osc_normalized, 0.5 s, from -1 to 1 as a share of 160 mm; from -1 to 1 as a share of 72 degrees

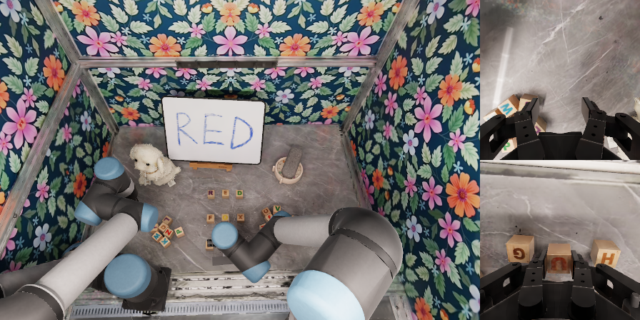R 164 36 46, 20 2 -98, -13 99 -1, 28. L 265 386 112, 0 0 -100, 92 38 0, 53. Camera -152 -16 1115, 55 1 -84, 5 -100 2

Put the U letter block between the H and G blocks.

[0.005, -0.005, -0.006, -0.001, -0.002, 0.007, -0.08, 0.000, 0.000, 0.000, 0.000, 0.000, 0.000, -0.26]
